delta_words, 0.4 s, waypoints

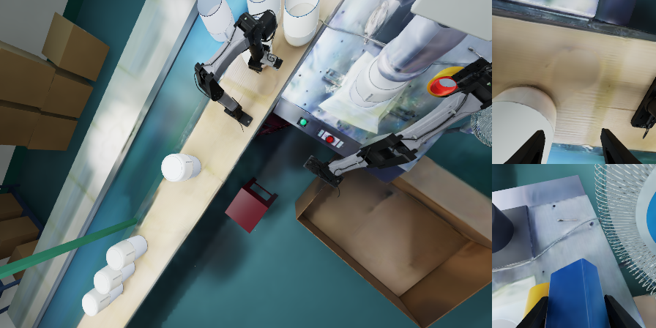R 600 739 290, 56 70 45, 63 0 -77, 53. L -151 800 471, -1 100 -1, -42 -1 -91, 57. Camera 969, -28 96 -2, 96 28 0

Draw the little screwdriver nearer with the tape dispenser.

R right 57 up 22 away 49 tipaway 14 cw 1 tipright 18 close 21 L right 0 tipaway 0 open 1
